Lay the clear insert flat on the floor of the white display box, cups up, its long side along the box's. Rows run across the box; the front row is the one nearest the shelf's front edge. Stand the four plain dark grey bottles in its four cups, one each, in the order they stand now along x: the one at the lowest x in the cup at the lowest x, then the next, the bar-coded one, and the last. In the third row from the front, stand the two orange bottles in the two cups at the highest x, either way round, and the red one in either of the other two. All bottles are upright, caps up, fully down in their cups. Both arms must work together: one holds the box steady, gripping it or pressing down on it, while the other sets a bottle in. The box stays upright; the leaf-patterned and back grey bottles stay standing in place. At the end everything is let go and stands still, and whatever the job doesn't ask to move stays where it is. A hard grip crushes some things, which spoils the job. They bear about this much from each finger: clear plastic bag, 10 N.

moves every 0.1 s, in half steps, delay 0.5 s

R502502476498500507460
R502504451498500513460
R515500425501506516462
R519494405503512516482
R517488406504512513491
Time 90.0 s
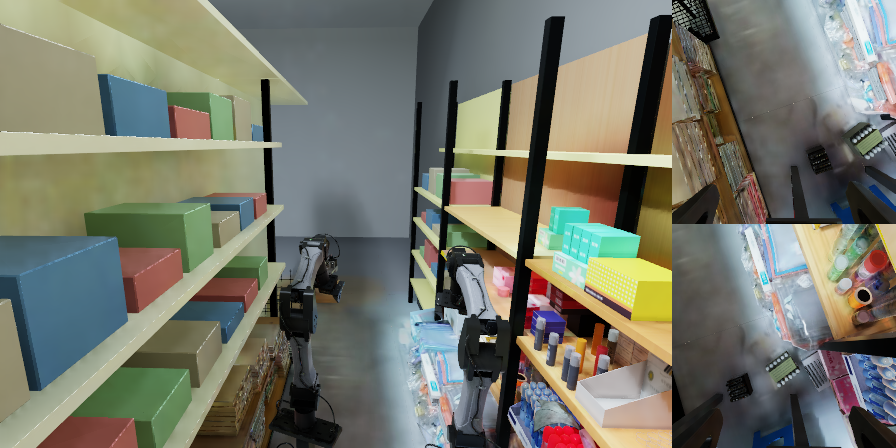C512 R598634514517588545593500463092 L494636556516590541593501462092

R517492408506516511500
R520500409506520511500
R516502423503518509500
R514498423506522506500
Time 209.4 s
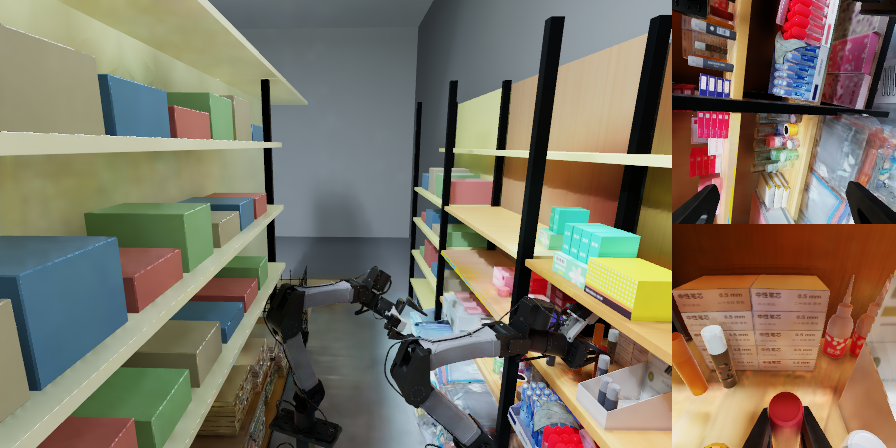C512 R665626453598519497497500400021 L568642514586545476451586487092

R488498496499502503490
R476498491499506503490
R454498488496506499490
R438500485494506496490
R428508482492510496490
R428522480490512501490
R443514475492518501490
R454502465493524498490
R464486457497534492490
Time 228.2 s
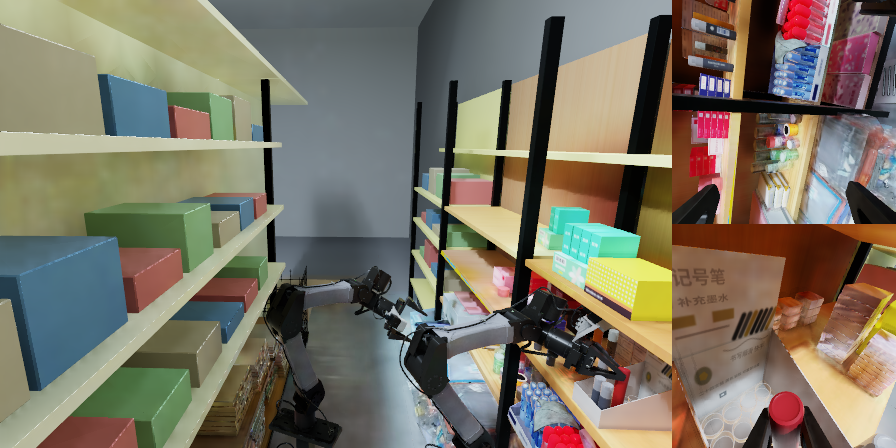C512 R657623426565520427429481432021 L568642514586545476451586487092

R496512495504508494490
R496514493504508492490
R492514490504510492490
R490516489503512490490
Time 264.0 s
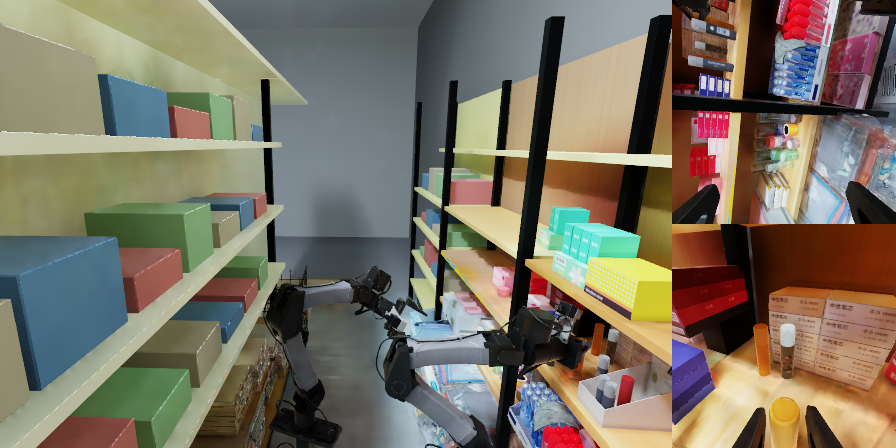C512 R659625462592510539539501408031 L568642514586545476451586487092

hold
hold
R500500500499500503470
R500500500499500503470
R500502500499500503481
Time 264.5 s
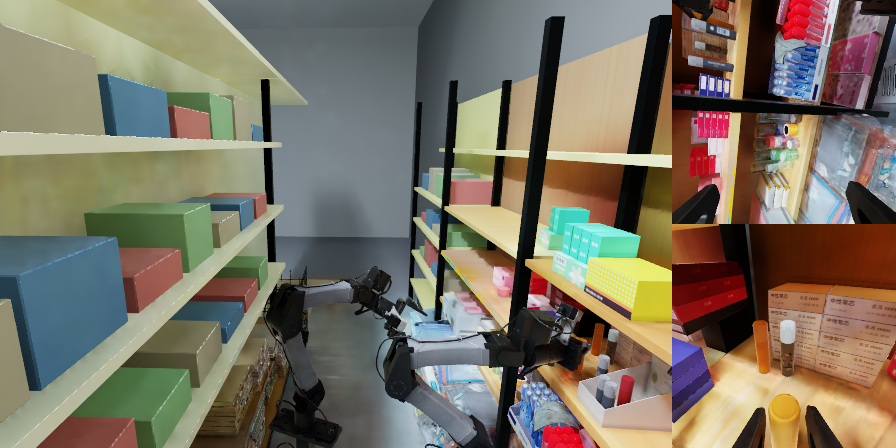C512 R659626462592510539539501408031 L568642514586545476451586487092

R500500500499500503481
R500500500498500501481
hold
hold
R498488488502508499490
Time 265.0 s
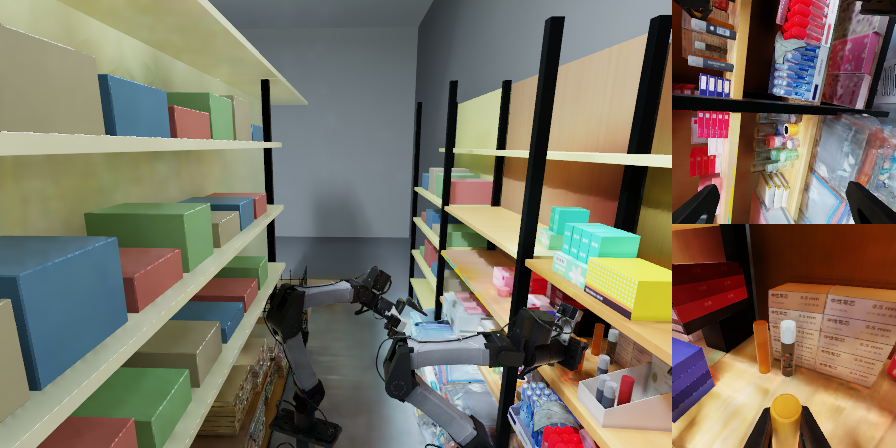C512 R659626462592510539539501408020 L568642514586545476451586487092

R496478476506516498490
R492474469509522495490
R489470468509526490490
R488470466510528486490
R485466467511528484490
R478470459510538480490
R473476452507546478490
R466472444504552475490
R462460432500558475490
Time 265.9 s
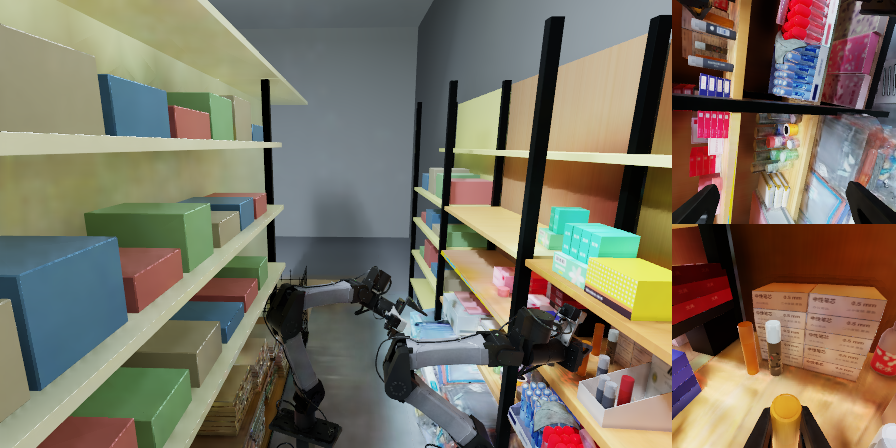C512 R659624458595510529529503404020 L568642514586545476451586487092

R457444428501562470490
R452438427501562470490
R450430426503562472490
R448426421507560470490
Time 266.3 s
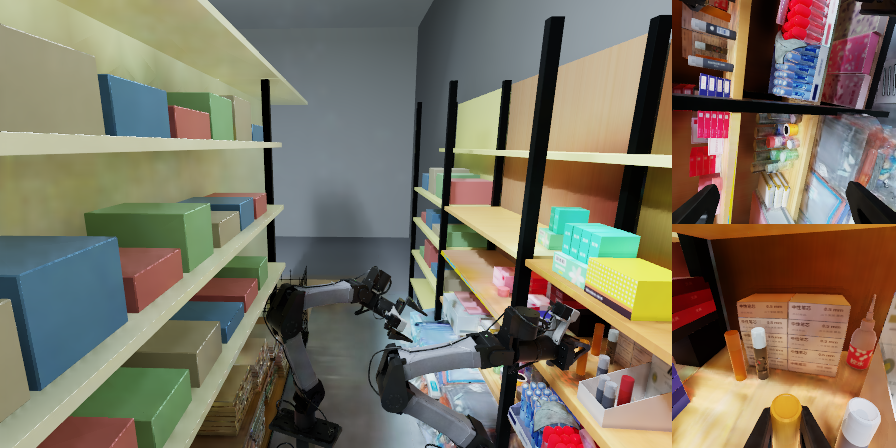C512 R654623456599503514514502401020 L568642514586545476451586487092

R453422419513556468490
R455416418517552463490
R470424424520542459490
R482436434522532459490
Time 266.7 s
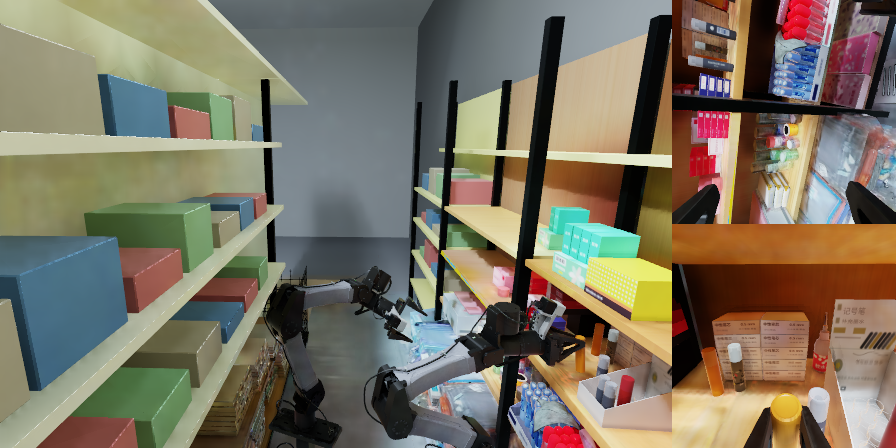C512 R649616451599493492492500400020 L568642514586545476451586487092

R495470436517530469490
R504502437514530480490
R511528456510526492490
R512538473509522501490
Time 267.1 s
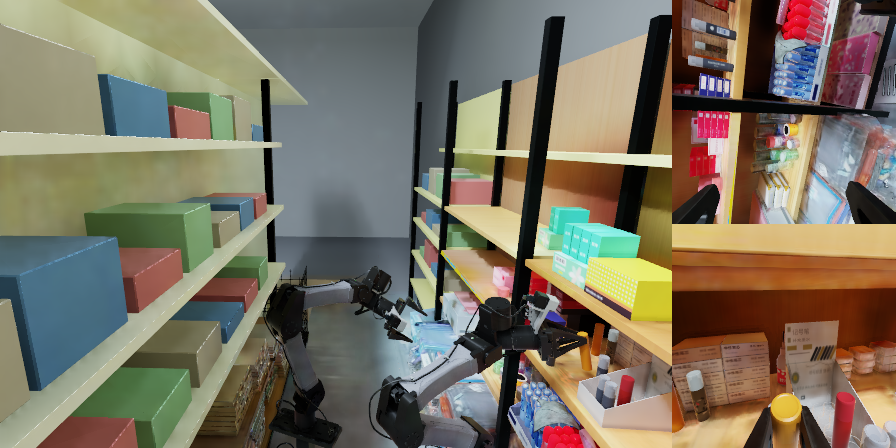C512 R645609442593483469470506405020 L568642514586545476451586487092

R516548492507516508490
R522554501505510515490
R526554508500502519490
R528550507498498520490
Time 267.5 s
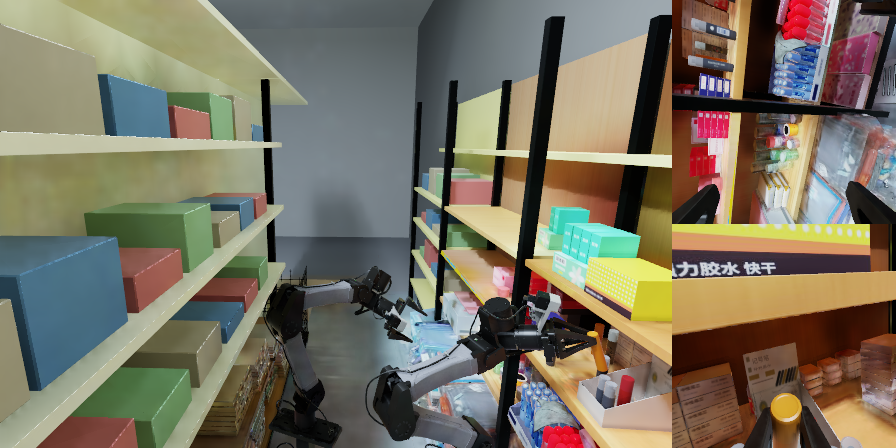C512 R645607432584477451454515413020 L568642514586545476451586487092

R522544507497496516490
R521540506496496518490
R523538505496496520490
R527534504495496523490
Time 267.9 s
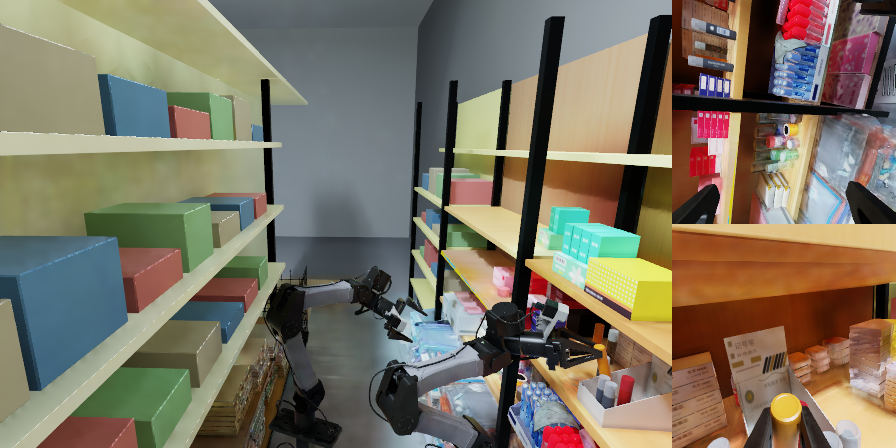C512 R648613432583484446448512416020 L568642514586545476451586487092

R526526502495496523490
R523508499496496518490
R518492496496498514490
R511490496499498509490
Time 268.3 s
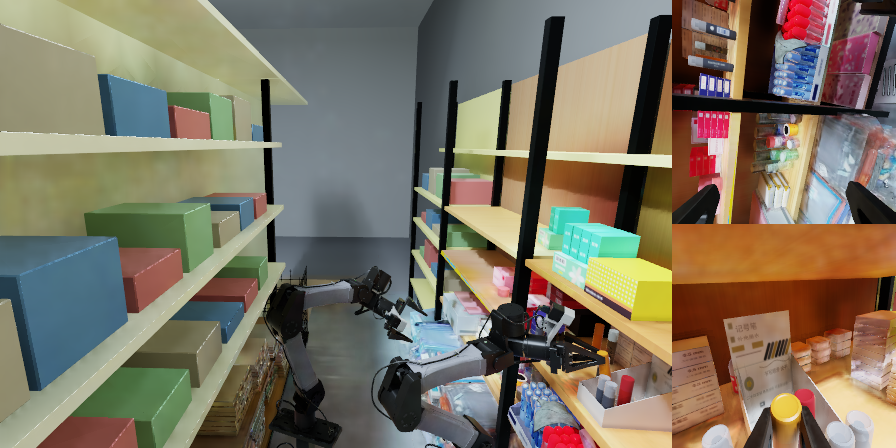C512 R651618433584490447447506415020 L568642514586545476451586487092

R512490498500498506490
R511486496500498506490
R511482496
R508484497
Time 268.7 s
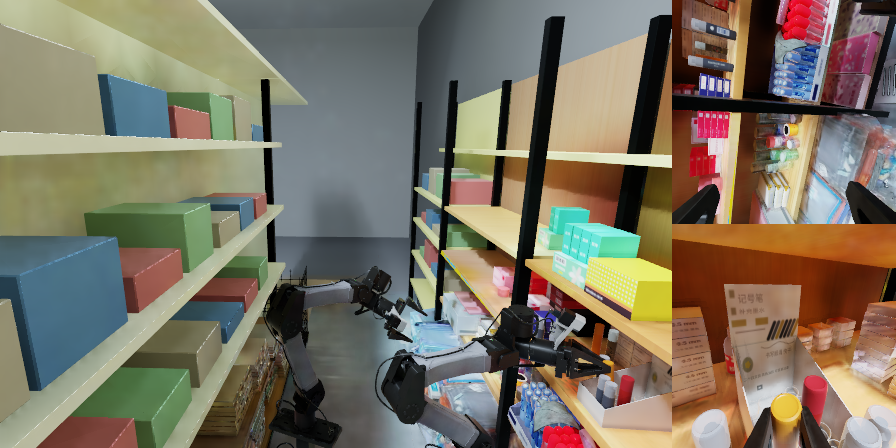C512 R654622433584499446446495416020 L568642514586545476451586487092

R502488499
R499486498
R499484498503496495490
R499484498503498495490
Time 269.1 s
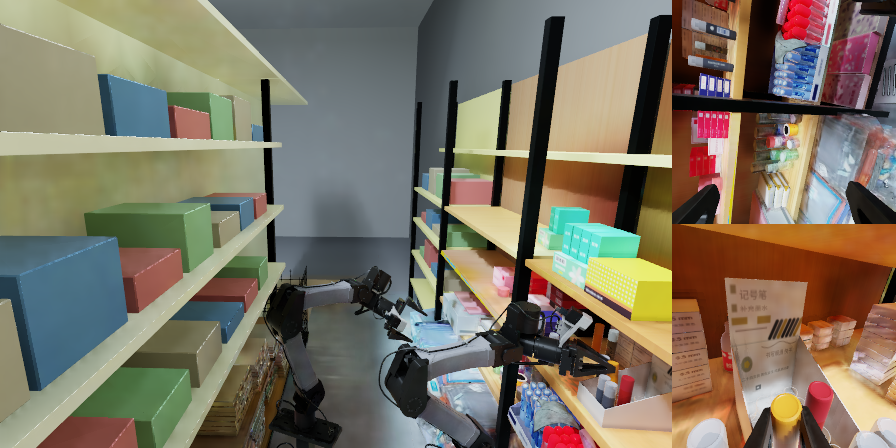C512 R656622432583503445445491417020 L568642514586545476451586487092

R498488501
R498494501
hold
hold
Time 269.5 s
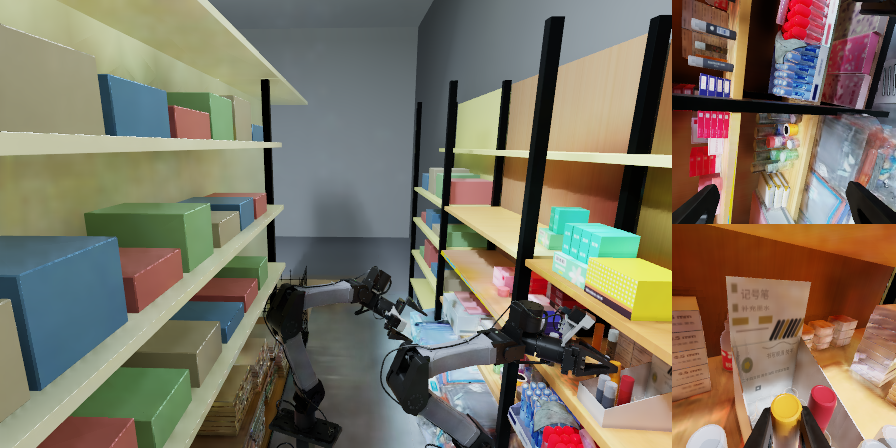C512 R657621432584503446446490416020 L568642514586545476451586487092

hold
hold
R504504499500498506490
R507510496499496515490
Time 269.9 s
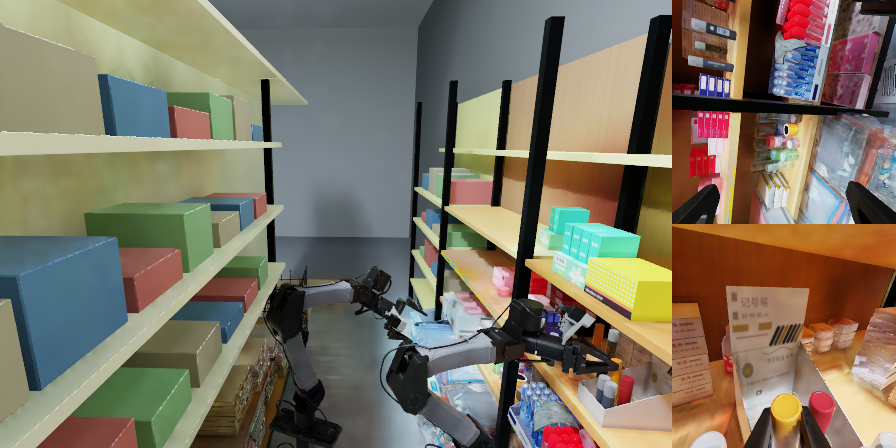C512 R657620432584503446447491416020 L568642514586545476451586487092

R508510493498496518490
R511514496496496520490
R514520497497496522490
R514520497497496522490
R508520497498498520490
R504520499497498516490
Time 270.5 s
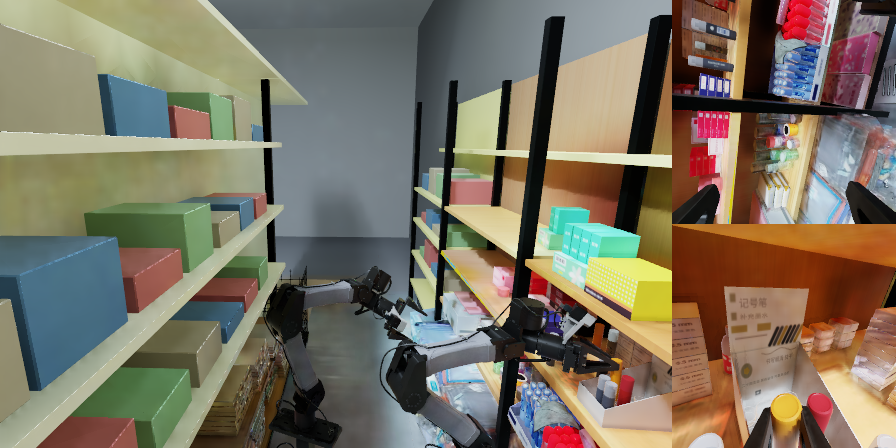C512 R657619431584505447447490416020 L568642514586545476451586487092

R502524499498500513490
R502524499498500513490
R504518499501500508490
R506512500
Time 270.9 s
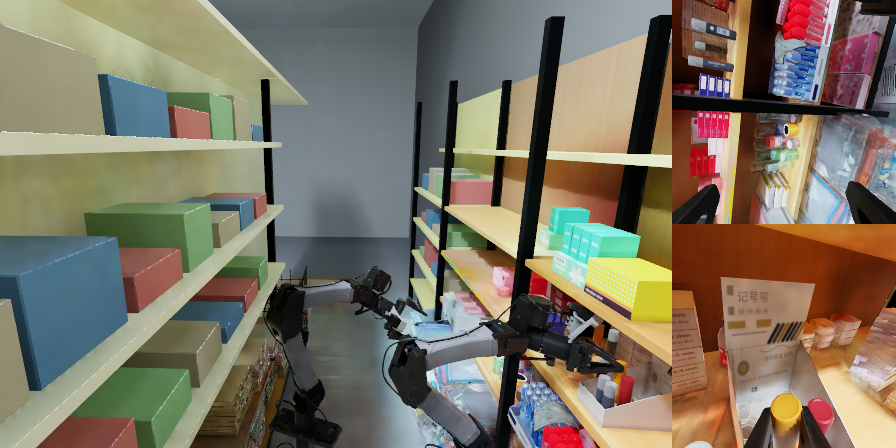C512 R658621430584512448450485415020 L568642514586545476451586487092

R507512502503498503490
R509512501
R509512501503498503490
R511512502503496503490
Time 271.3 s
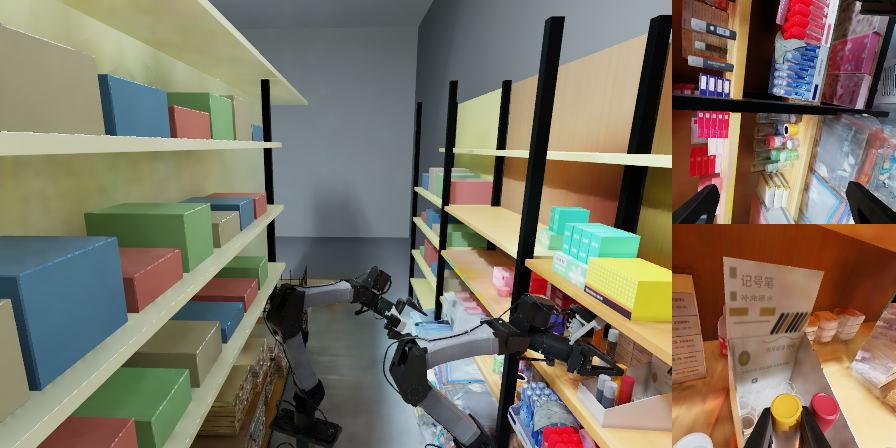C512 R658623430584516448451482415020 L568642514586545476451586487092

R512512504505496503490
R512510504505496503490
R512510504
R509508501504498501490
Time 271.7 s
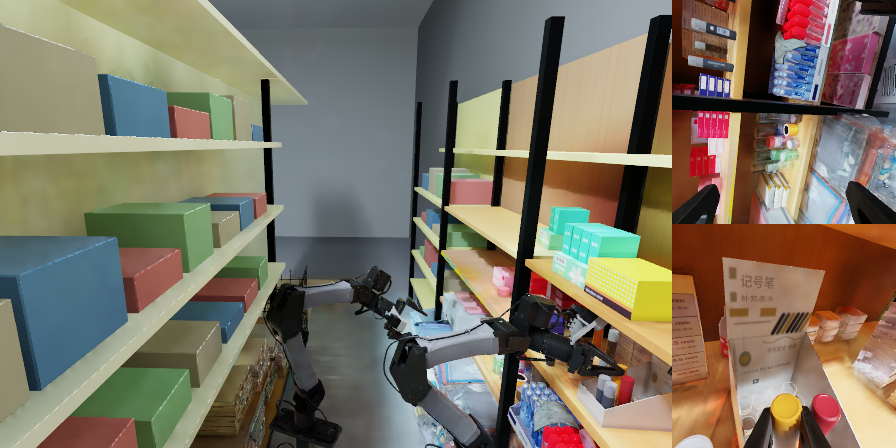C512 R659623430585516449452483414020 L568642514586545476451586487092

R504504501505502496490
R501502497506504492490
R499504496507506489490
R498508494506508487490
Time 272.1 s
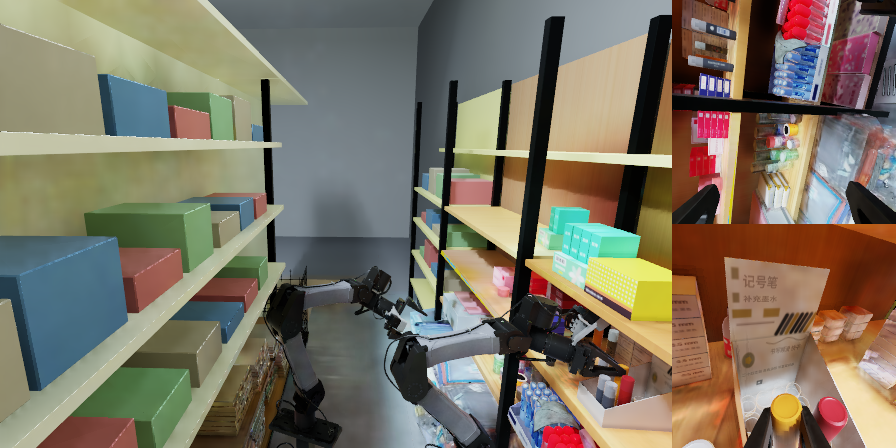C512 R660623430585517451453485413020 L568642514586545476451586487092

R499512496506508487490
R496512493506510485490
R493510492502510487490
R492506494500508487490
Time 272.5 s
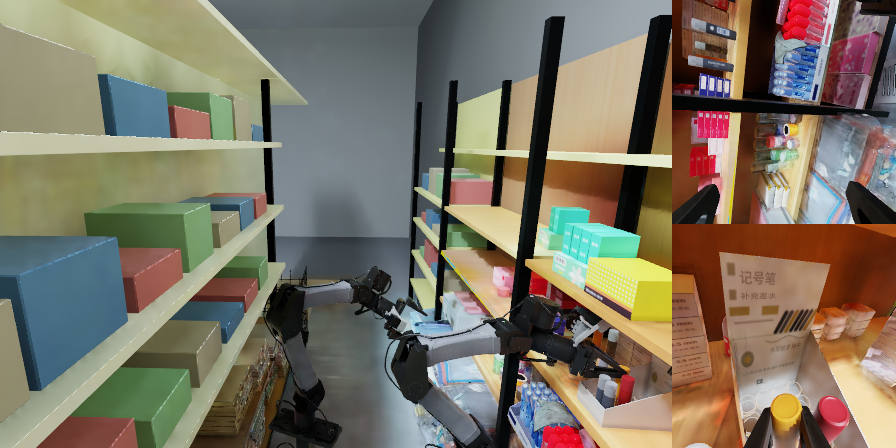C512 R660624430585518451452487413020 L568642514586545476451586487092

R490506495499508490490
R490508495499508490490
R488510496497508492490
R488510496497508492490
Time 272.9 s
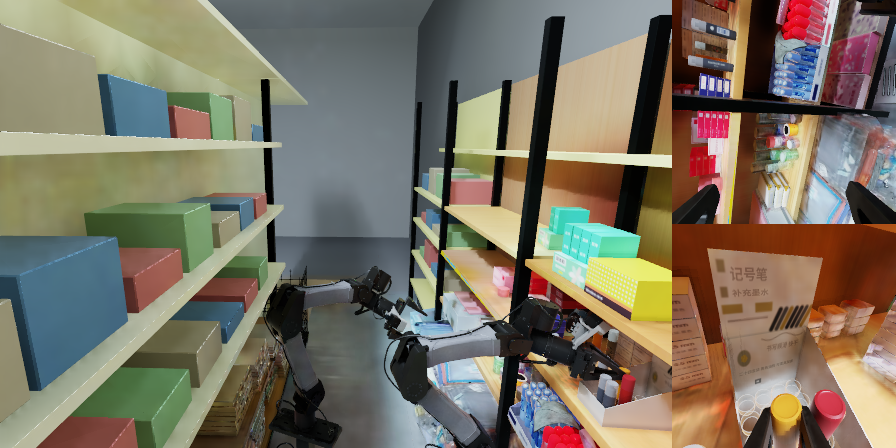C512 R660625430585516449450491414020 L568642514586545476451586487092

R490510497498508494490
R494510496496508495490
R496510495497506497490
R496510495497506497490
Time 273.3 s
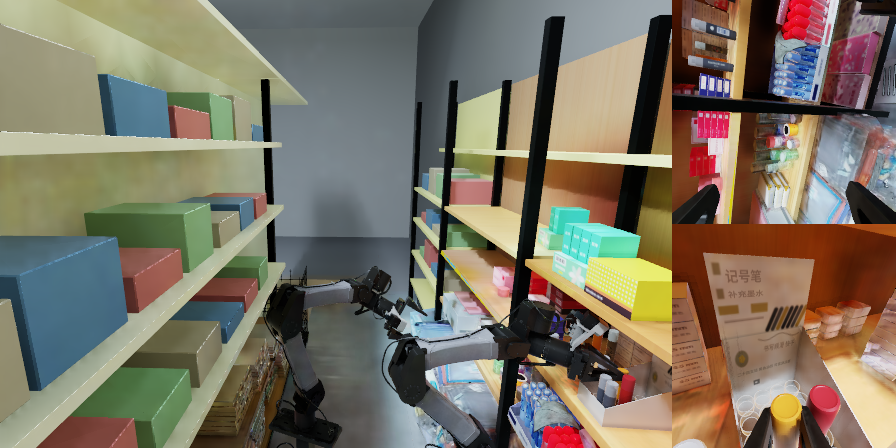C512 R659625430585513449449493414020 L568642514586545476451586487092

R496510495497506499490
R497510497
R499510496
R499508496
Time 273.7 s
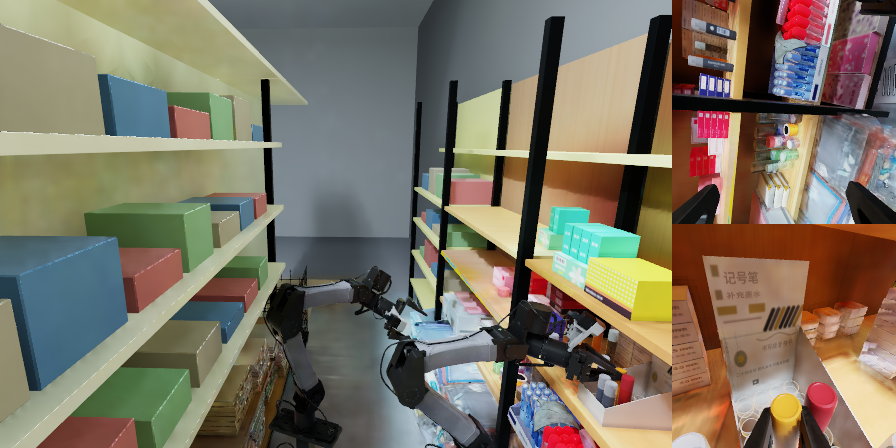C512 R658625430585511448448494415020 L568642514586545476451586487092

R499508498
R499508498
R499508498
R500508500
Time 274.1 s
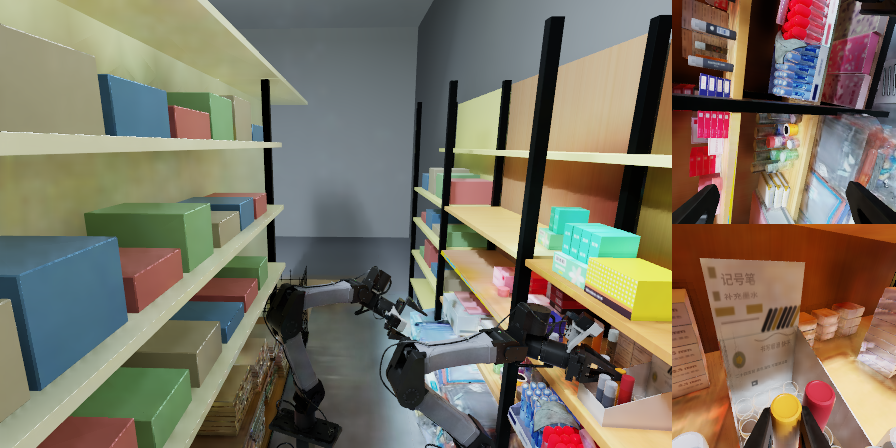C512 R658625430584509447447496415020 L568642514586545476451586487092

R500508500
R500508500
R500508500
R500508500
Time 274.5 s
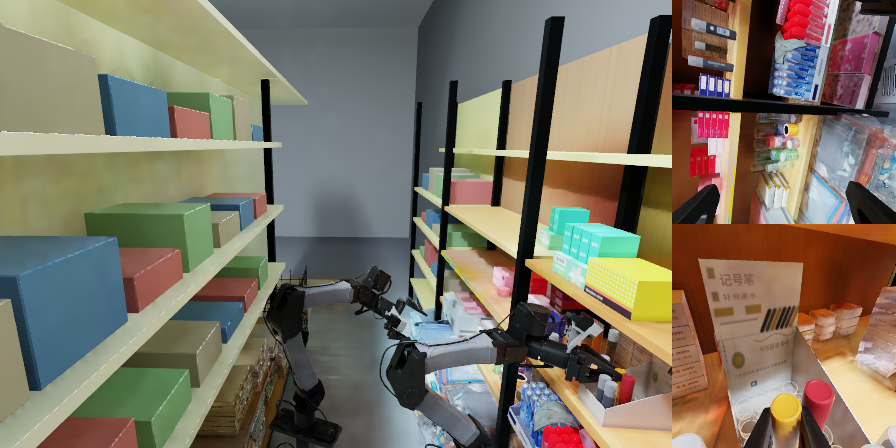C512 R658625430584509446446495416020 L568642514586545476451586487092

R500508500499500503514
R500508500499500503505
R500508500
hold
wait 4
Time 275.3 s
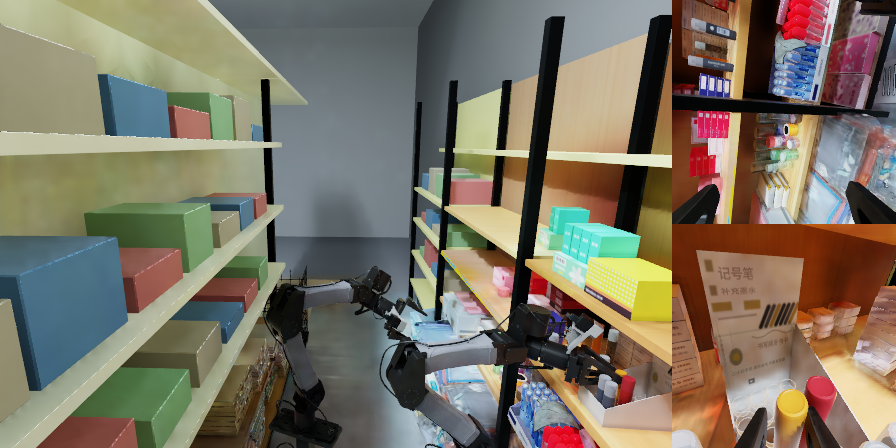C512 R658626429583510445445493417025 L568642514586545476451586487092

hold
R486502503501502502500
R472506503500508506500
R467502507501506504500
R465494508501506502500
R467490507504506499500
R465486510505504496500
R460484526508494491500
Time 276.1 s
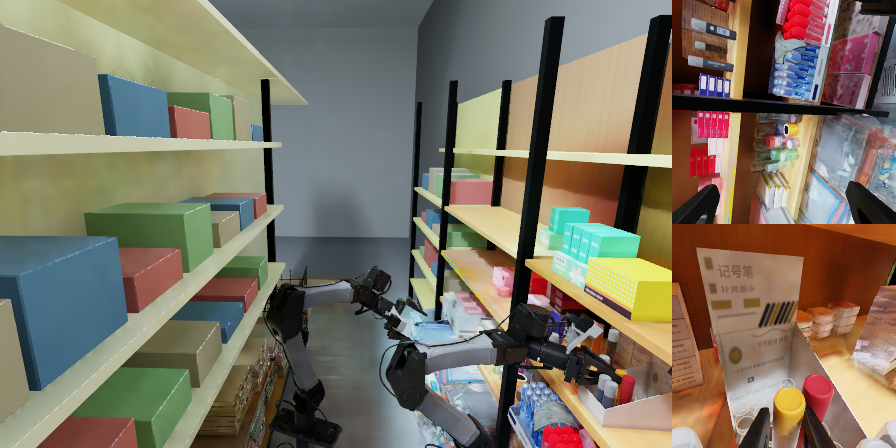C512 R656626430583511445446492416025 L568642514586545476451586487092

R453482541509484490500
R450480553513474487500
R453484556513470489500
R459484554511470490500
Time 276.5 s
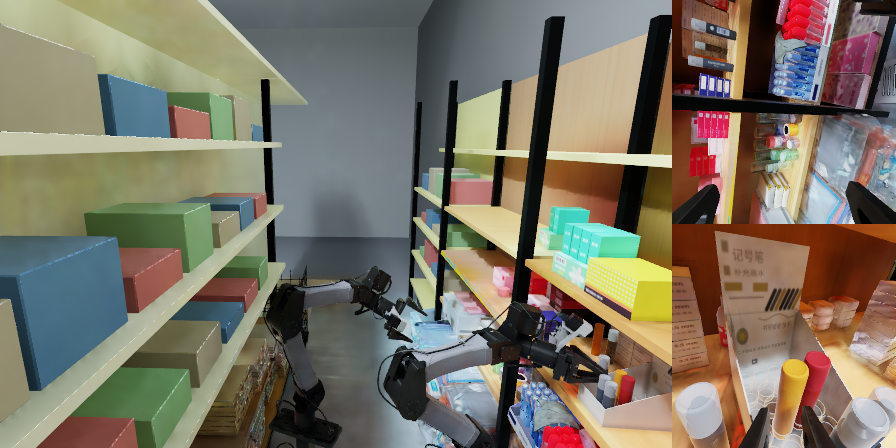C512 R652628433583513446447489416025 L568642514586545476451586487092

R464488555510468492500
R467486553514470491500
R469484551516470490500
R477486550515474493500
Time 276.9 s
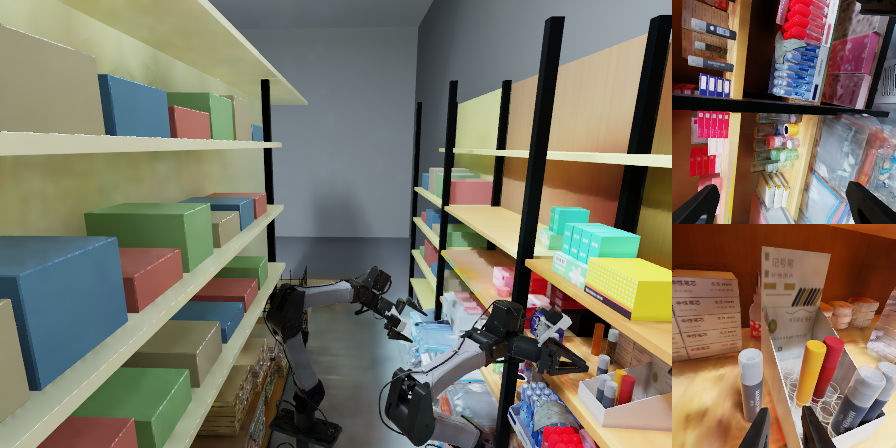C512 R645626444592511463463494407025 L568642514586545476451586487092

R482488542511480496500
R489490535509486497500
R493490528508490497500
R496490520508494497500
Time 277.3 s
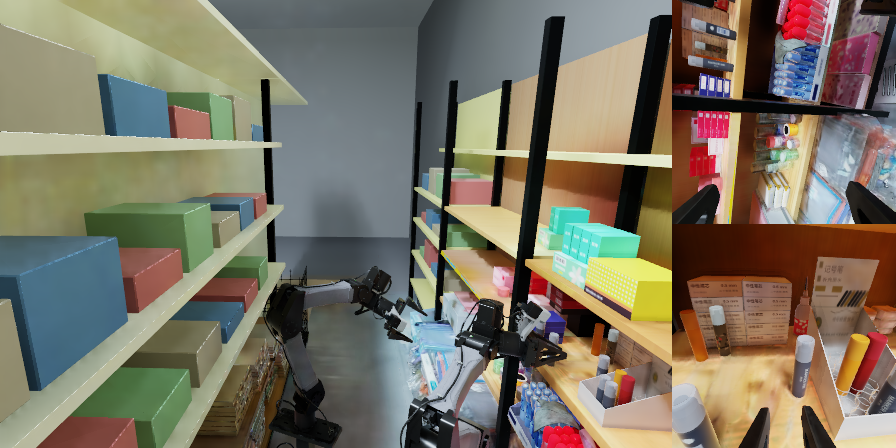C512 R640626456599509486487497401025 L568642514586545476451586487092

R498492520506498500500
R501494521506500500500
R503494520506500500500
R501492516506500498500
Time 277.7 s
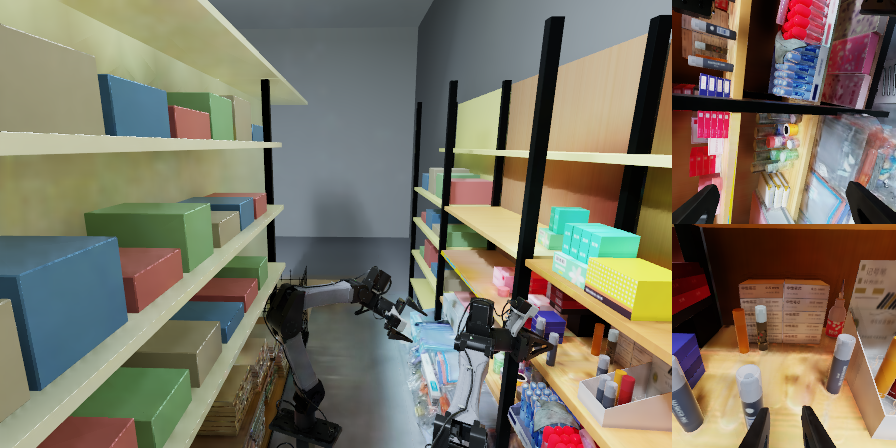C512 R637626464600509500500499400025 L568642514586545476451586487092

R501488515506500498500
R501488516506498498500
R503488514506500498500
R503486508508502497500
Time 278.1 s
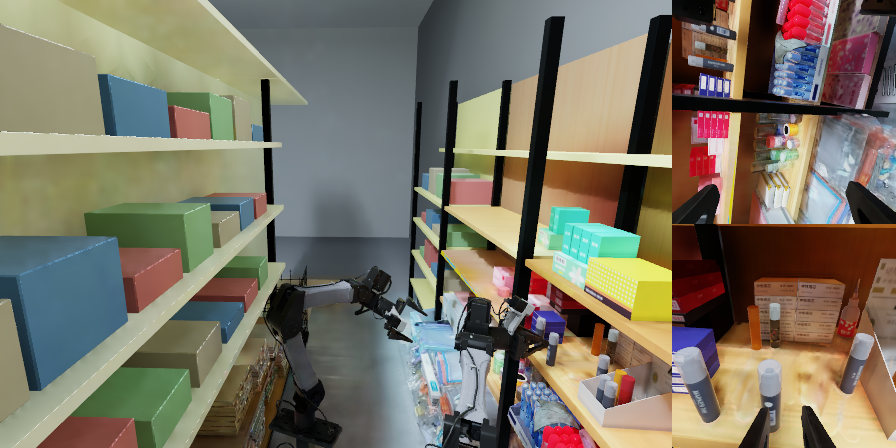C512 R637626467599510504504498400025 L568642514586545476451586487092

R502486506509502497500
R501484504509502497500
R501484502509502497500
R501484502509502497500
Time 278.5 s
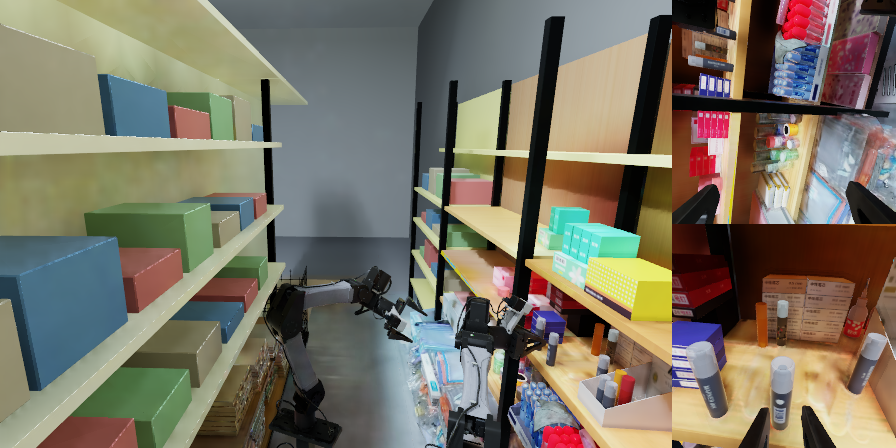C512 R637627469599510505506496400025 L568642514586545476451586487092

R503484501509502497500
R502486499509502497500
R501488497508502497500
R501492497
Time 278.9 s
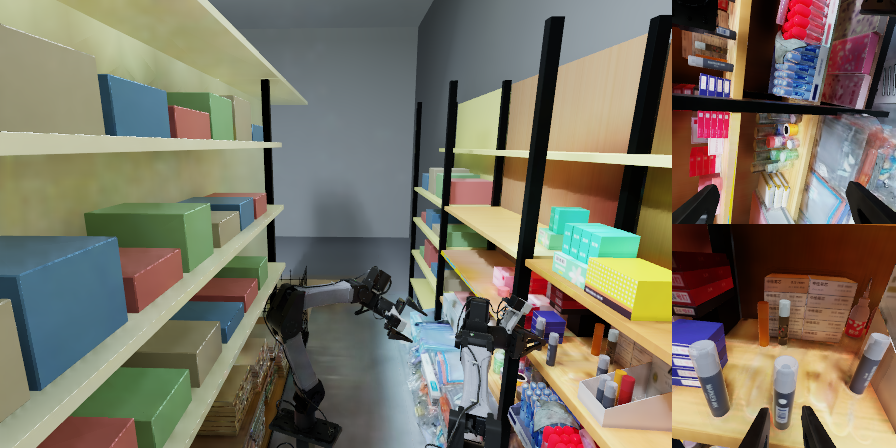C512 R637627470599510506506496400025 L568642514586545476451586487092

R499494498
R499496498
hold
hold
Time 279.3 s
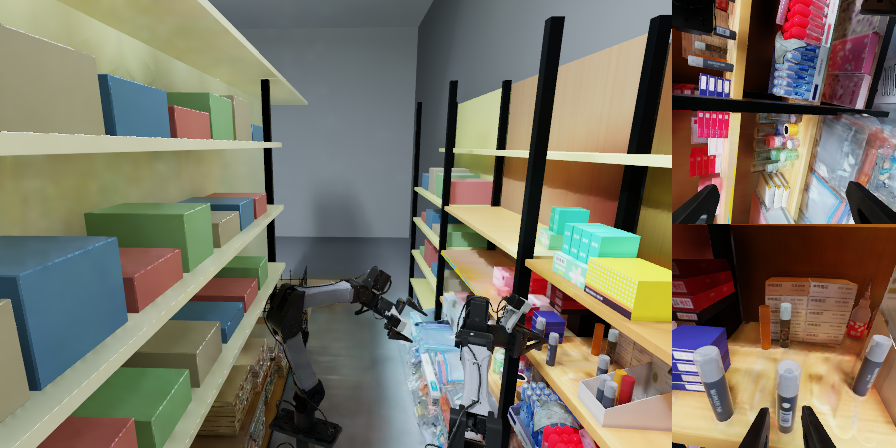C512 R637626470599509506506499400025 L568642514586545476451586487092

hold
R511498501501500502506
R523498499501500502506
R522498501
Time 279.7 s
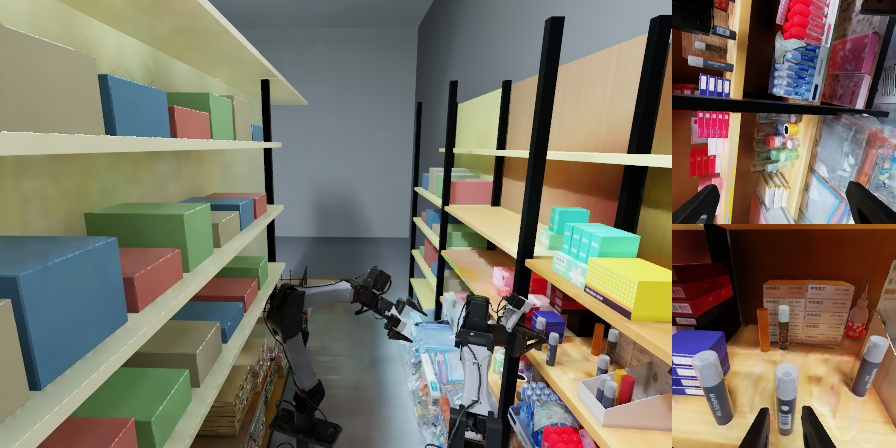C512 R637626470600508505505500400025 L568642514586545476451586487092

R522498507500494500500
R518498515500488500500
R520498516497488499500
R518502517496490499500
R517504520496488499500
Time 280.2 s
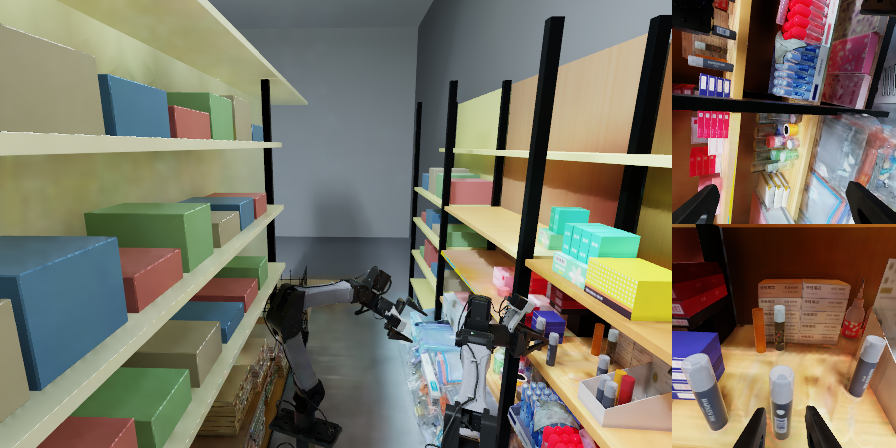C512 R639626468600509500500500400030 L568642514586545476451586487092

R519506519496490499500
R520508516496490499500
R517508518496490499500
R510510518494490502500
